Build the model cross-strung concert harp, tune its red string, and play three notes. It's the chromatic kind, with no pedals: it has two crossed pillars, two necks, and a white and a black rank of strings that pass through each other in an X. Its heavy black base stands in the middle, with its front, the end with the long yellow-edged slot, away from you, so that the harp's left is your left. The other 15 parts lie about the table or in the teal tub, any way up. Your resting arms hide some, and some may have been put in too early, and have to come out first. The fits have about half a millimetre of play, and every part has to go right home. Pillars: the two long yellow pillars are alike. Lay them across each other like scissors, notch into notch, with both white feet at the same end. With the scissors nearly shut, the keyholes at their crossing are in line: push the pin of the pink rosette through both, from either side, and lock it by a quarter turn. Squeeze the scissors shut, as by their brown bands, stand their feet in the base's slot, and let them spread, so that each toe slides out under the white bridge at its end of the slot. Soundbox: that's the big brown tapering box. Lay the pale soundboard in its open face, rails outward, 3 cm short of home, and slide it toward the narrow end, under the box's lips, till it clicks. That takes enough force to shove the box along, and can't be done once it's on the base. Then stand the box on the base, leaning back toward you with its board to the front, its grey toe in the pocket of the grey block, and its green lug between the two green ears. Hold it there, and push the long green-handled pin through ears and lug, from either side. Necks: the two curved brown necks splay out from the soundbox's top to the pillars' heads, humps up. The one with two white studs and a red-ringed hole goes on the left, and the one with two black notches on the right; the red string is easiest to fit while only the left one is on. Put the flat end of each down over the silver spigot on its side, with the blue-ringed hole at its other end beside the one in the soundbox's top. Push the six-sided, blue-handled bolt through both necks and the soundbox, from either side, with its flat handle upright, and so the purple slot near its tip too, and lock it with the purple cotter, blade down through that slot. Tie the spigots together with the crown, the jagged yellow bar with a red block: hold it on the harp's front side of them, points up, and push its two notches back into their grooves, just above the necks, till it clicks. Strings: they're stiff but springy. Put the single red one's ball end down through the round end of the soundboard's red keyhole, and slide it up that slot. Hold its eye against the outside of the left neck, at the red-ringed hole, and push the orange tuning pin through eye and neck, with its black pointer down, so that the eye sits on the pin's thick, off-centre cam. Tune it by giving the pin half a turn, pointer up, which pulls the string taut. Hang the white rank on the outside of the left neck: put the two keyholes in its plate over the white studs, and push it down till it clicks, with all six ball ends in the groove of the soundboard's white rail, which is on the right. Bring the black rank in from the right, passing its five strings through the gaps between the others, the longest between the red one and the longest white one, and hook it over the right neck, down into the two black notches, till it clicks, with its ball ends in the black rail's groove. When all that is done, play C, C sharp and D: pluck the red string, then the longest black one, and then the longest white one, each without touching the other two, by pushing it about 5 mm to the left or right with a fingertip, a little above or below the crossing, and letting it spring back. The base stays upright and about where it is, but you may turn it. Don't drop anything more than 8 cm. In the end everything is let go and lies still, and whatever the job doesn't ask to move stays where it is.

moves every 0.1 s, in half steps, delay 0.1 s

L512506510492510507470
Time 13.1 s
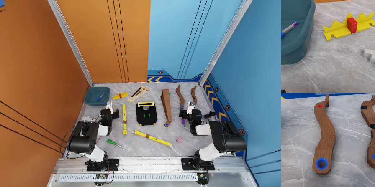C550 R593703377506543590599505491095 L437700380492541591599510504094

L526514520481520513470
L542502540478530521483
L555488557478538523500
L565480557479544525500
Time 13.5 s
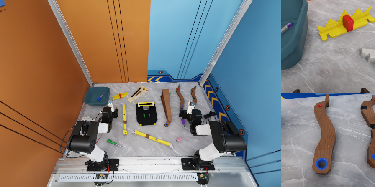C550 R593703377506543590599505491095 L440700384495546589599516497065

L572482551477546525500
L572482540475548526500
L572480533475550526500
L571476525477550525500
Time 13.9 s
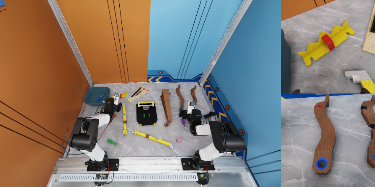C550 R593703377506543590599505491095 L449693395508552585594526476065

L571472519477552523500
L574472509478552523500
L572470506478552521500
L571480497478552521500
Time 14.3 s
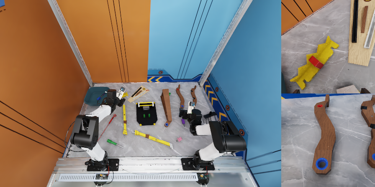C550 R593703377506543590599505491095 L459685401520559578582533454065

L569492492475552520500
L567512484470550517500
L563526481468550516500
L561536476464550513500
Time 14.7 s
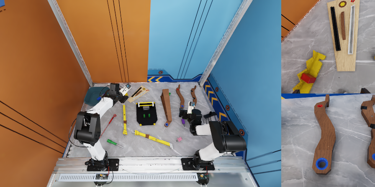C550 R593703377506543590599505491095 L468681403530568567567535434065

L562538471466550512500
L562536465465550509500
L562532460467550508500
L560526455465550504500
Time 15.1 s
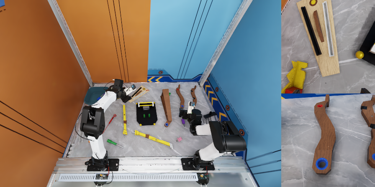C550 R593703377506543590599505491095 L476686403538579549549528417065

L558526449465550502500
L555522446466548500500
L550520444468544499500
L542518446471538498500
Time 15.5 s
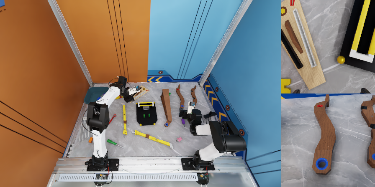C550 R593703377506543590599505491095 L483689401544585530529518406065

L537512450473532497500
L533510456477528496500
L531508461479524495500
L529506462481522494500
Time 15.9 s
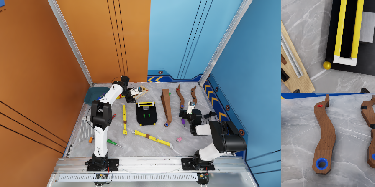C550 R593703377506543590599505491095 L488690398546587517516511402065

L528506466483520494500
L530504472483518494500
L525504474485514493500
L521502475487510494500
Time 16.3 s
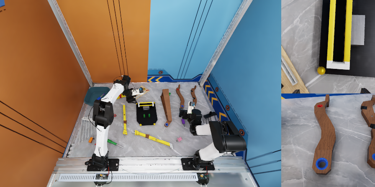C550 R593703377506543590599505491095 L490691397548587511509507401065

L516504473487508494500
L515502476489506493500
L513502478489506493500
L513502478490506495500
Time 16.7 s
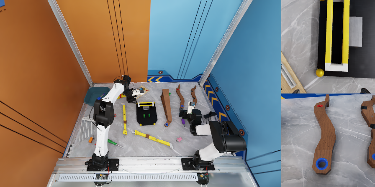C550 R593703377506543590599505491095 L491691396548587509508506400065

L512502481490506497500
L509502488495504498500
L504500494
hold
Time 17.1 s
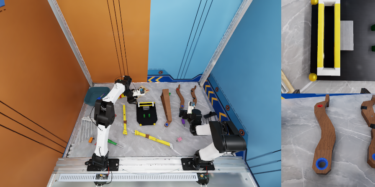C550 R593703377506543590599505491095 L493691394550586504505502400065

hold
hold
L505520507503500501500
L514540514504502501500
L517558513503504501500
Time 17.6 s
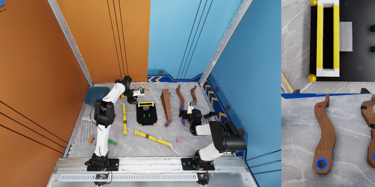C550 R593703377506543590599505491095 L493691393550586504505502400065

L521568511
L515552507
L514536508
L512526510504500501500
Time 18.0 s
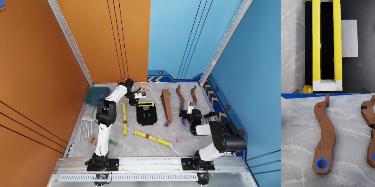C550 R593703377506543590599505491095 L496700394550586502503500400065

L514528510
L515534507
L515538505
L513534506
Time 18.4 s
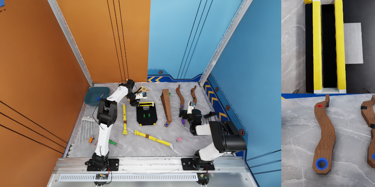C550 R593703377506543590599505491095 L498702394551586503502502400065

L508528505
L506526504
L505528502
L507530502499496503500
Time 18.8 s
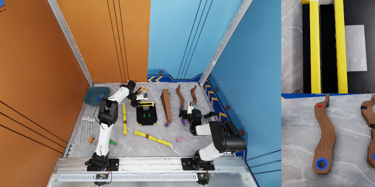C550 R593703377506543590599505491095 L499705394551586502501502400065

L505524502
L504520505
L501514504
L499512504
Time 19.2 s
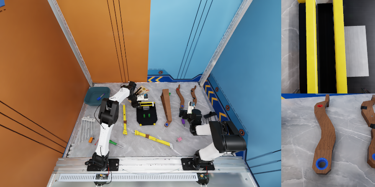C550 R593703377506543590599505491095 L500707394551586502501502400065

L499512504
L499512504
L499512503
L499510503
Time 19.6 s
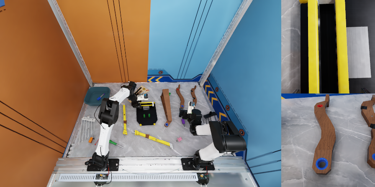C550 R593703377506543590599505491095 L500707394551586502502502400065

L496508501
L496504501
L496502501
hold
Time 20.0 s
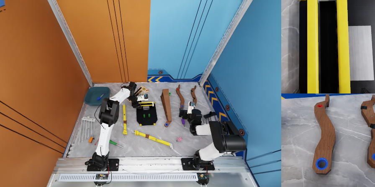C550 R593703377506543590599505491095 L500709394550586503503501400065

hold
hold
hold
L500498500500502500460
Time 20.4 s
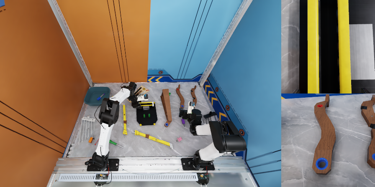C550 R593703377506543590599505491095 L500709395550587503503502400065

L500498500500502500460
L500498500500502500460
L499498498498500501462
L499498498498500501462
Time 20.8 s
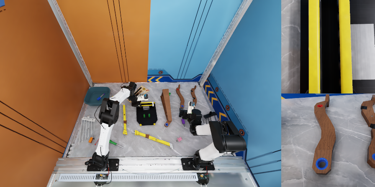C550 R593703377506543590599505491095 L500709395550587503503502400039

L499498498498500501462
hold
hold
hold
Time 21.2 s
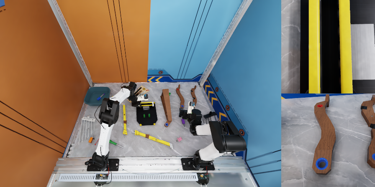C550 R593703377506543590599505491095 L500709395550587503503502400039

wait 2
L499498503502496499490
L498498505502490499490
L494500502502486499490
L492500501502484499490
L489500500502480499490
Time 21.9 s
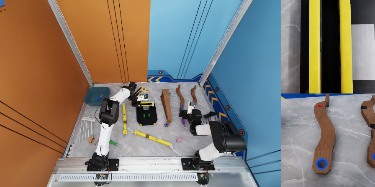C550 R593703377506543590599505491095 L500709395550587503504501400039

L489500498500478500490
L485500495500478500490
L484500491498478501490
L486500492498480501490
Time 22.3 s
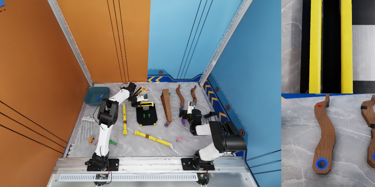C550 R593703377506543590599505491095 L499709394550586506508502400039

L488500496497484503490
L490500497497486503490
L490500497497486503490
L490500497497486503490
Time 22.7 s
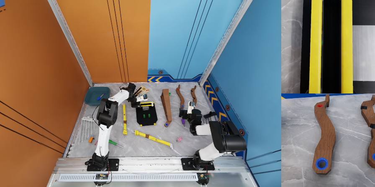C550 R593703377506543590599505491095 L499709394550586507510502401039

L490500497497486503490
L490500497497488503490
L493500498499490503490
L494500500499492503490
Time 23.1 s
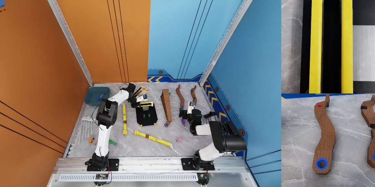C550 R593703377506543590599505491095 L498709393550586508513502401039

L494500500499492503490
L494500502499494503490
L496500501
hold
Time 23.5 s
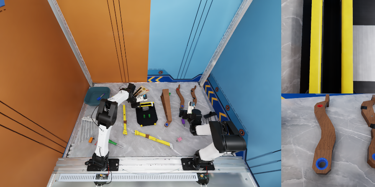C550 R593703377506543590599505491095 L498709393550586509514502401039

hold
hold
hold
hold
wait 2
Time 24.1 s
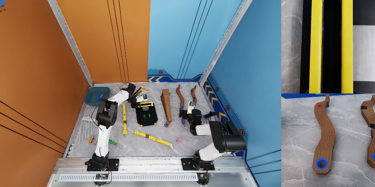C550 R593703377506543590599505491095 L498709393549587509515502401039

L498500501500498500522
L498500501500500500522
L500500500500502500520
L511492500506516494500
L515488501508520493500
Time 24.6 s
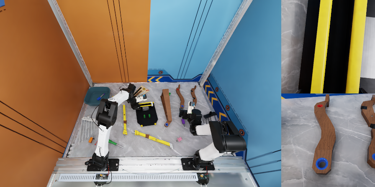C550 R593703377506543590599505491095 L496711393545589509524498403059

L515488501510520492500
L515488501508520493500
L513488502508516493500
L511490502507514495500
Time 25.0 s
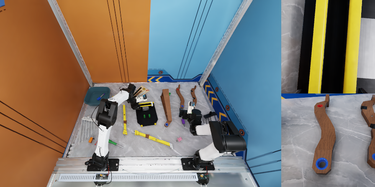C550 R593703377506543590599505491095 L497710392546588509520499402059

L508494504505510496500
L504496505504506499500
hold
L499504498
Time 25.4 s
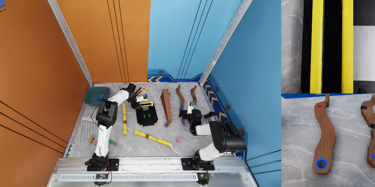C550 R593703377506543590599505491095 L498709393549587509515502401059

L499506498
L497506499
L497506499
L497506499
L499506498
L499506498
L497506499
L489494493
L479482489494500502500
L474468486
L469452490
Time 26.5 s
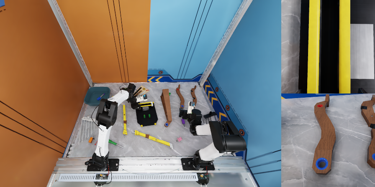C550 R593703377506543590599505491095 L497709392548587507515500401059

L473442501506500498500
L479434506509500497500
L489438504511502496500
L495446504509502497500
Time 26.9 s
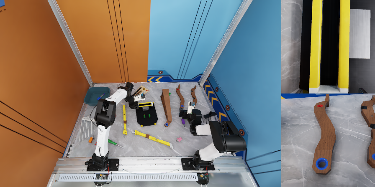C550 R593703377506543590599505491095 L493707391547588505516497401059

L499458503509502497500
L499464503508502497500
L501466502508502497500
L499466503508502497500
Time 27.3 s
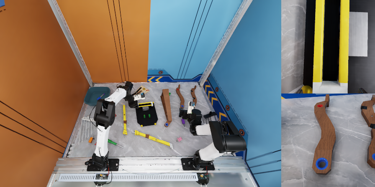C550 R593703377506543590599505491095 L493704392547588506516498401059

L499468503508502497500
L501476504508502497500
L501488502
hold
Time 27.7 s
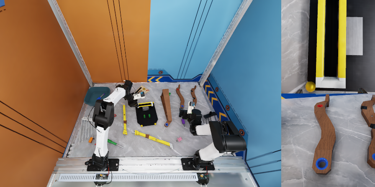C550 R593703377506543590599505491095 L493699392548587509515502401059

L500506500
L500506500
L500506500
L501506502
L500506500
L500506500
L500506500
L500506500
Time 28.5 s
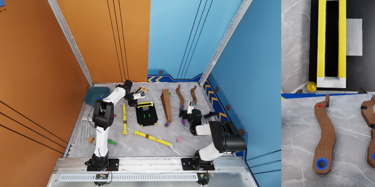C550 R593703377506543590599505491095 L493699392548587510515503401059

L499506498
L499506498
L499506498
L493502488491486503493
L488496479483474506493
L483484466479462508495
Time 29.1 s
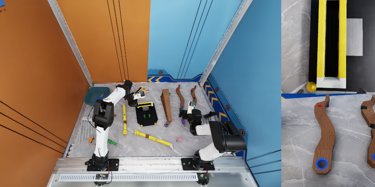C550 R593703377506543590599505491095 L493700392548587509517501401055

L479466459478454510500
L474454452479448512500
L471452451480446514500
L472462446480444516500
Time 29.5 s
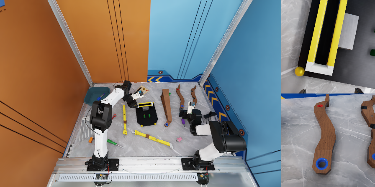C550 R593703377506543590599505491095 L489696387545589510536492407052

L471470443478444516500
L468474441478444516500
L467474444478442516500
L464478443480442516500
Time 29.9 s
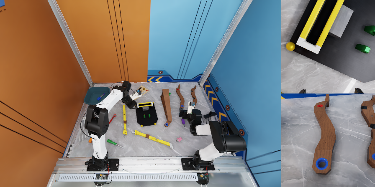C550 R593703377506543590599505491095 L486690379539591512558485420052

L464480443481442518500
L462490443481442518500
L461496446481442518500
L459506447480444520500
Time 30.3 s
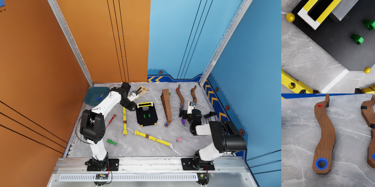C550 R593703377506543590599505491095 L482687371532594512577482439052

L459512447478444521500
L460514449480444522500
L457516447481444524500
L455514446484444525500
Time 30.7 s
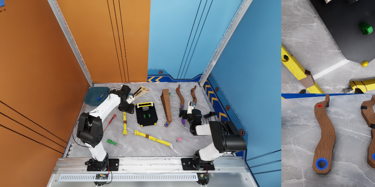C550 R593703377506543590599505491095 L478689364524597509590482461052

L455512446484444525500
L454510449485446524500
L458508454487450524500
L460508461489458523500
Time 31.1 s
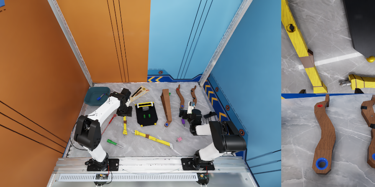C550 R593703377506543590599505491095 L473691356515599506598486486052

L465506464491466522500
L468506469492472520500
L469504469494476519500
L470502470496478518500
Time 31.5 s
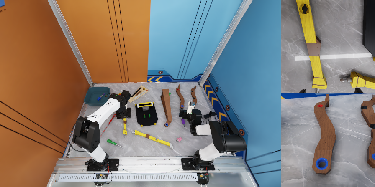C550 R593703377506543590599505491095 L471692352510599504599490502052

L475502477496484518500
L475502477495486517500
L475504477495488517500
L475504477495490517500
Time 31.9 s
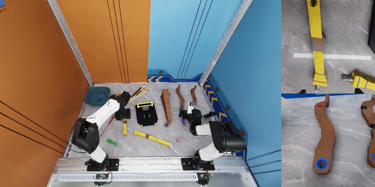C550 R593703377506543590599505491095 L469692350508600504599492509052

L476502481497492516500
L479498484499494515500
L480498486498496513500
L481500488498498513500
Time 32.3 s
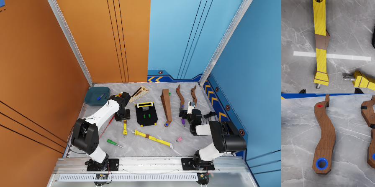C550 R593703377506543590599505491095 L469692349507600504599493512052

L481500488498498513500
L481500488497498514500
L483500489498498511500
L489500493499498509500
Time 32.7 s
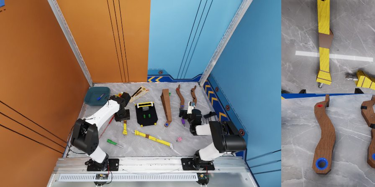C550 R593703377506543590599505491095 L467692348503600503599496513052

L495498498
hold
hold
hold
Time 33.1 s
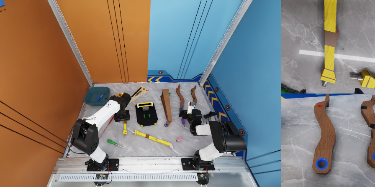C550 R593703377506543590599505491095 L466692348500600503599500513052

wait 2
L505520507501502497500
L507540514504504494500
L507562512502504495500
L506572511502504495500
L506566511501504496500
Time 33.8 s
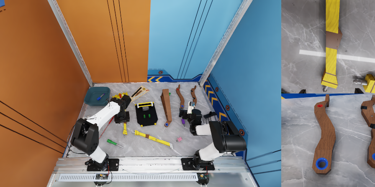C550 R593703377506543590599505491095 L466697347500600503599500513052

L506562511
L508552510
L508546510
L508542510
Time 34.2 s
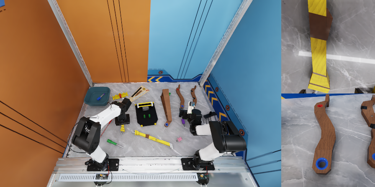C550 R593703377506543590599505491095 L466705347500600503599500513052

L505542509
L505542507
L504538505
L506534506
